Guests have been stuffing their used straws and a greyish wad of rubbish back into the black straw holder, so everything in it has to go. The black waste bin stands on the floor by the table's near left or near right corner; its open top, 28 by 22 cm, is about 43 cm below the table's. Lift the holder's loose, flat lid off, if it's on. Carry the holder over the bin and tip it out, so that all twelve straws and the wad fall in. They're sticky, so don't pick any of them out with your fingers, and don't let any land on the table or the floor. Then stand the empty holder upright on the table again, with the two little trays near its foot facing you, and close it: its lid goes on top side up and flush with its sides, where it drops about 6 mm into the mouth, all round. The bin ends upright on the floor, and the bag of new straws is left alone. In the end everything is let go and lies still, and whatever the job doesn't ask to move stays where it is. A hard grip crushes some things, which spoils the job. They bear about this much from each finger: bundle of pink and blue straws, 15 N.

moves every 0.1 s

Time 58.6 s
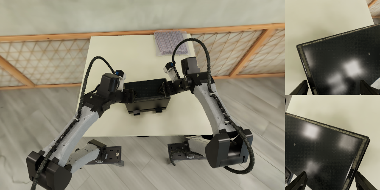C562 R524669347445579528580540545075 L481671341542574552591464478078

R510487499500497503500 L487488494501503498500
R522492499501499500500 L477487496503502500500
R531494500501500498500 L469488495504501501500
R548498497 L455494487504502501500
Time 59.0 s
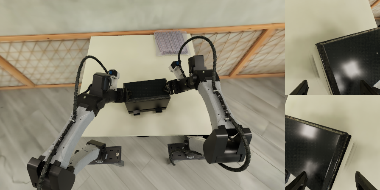C562 R533670349447580529582539543075 L473670342541574554591464481078

R559500493502497500500 L446501478503504500500
R560502489502494501500 L447507472502506500500
R552501487503491502500 L457510469501509500500
R533497488504489503500 L475507473502512499500
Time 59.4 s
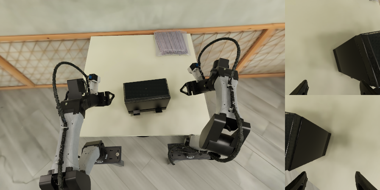C562 R556674349450581530584537538075 L452673338536574557593464487078

R520493489504490503500 L488503477502512499500
R505489491504491503500 L500499483503512499500
R497487493504493504500 L507498488502510498500
R493487495503495504500 L509497491501507498500
